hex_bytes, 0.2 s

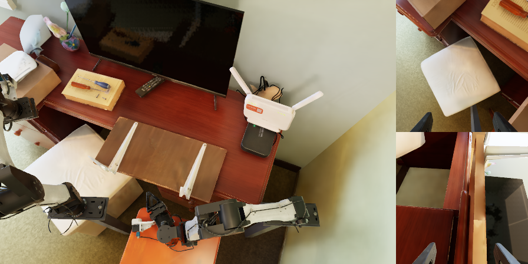R -172 974 222, -52 5 85, -8 -100 1, 62. L -582 715 445, -22 88 41, 94 8 33, 66. Camera 962, 1 88 47, 100 -1 0

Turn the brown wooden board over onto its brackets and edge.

8017F87FF8008008005877F88097FC8098058054E2
